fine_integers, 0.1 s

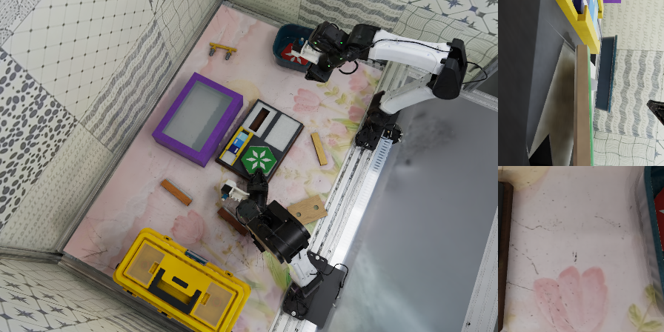R 271 -296 166, 41 0 -91, -1 -100 0, 28. L 282 56 61, 36 -91 -21, 8 -19 98, 8. Camera 158 376 1189, 14 -28 -95, -89 -45 0
27070,-29644,16557,30681,-95,6624,2796,28172,5619,6063,17575,3383,2612,790

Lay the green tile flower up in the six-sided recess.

27088,-29643,16566,30681,-95,6624,2868,28404,5107,6067,17591,3419,2846,0
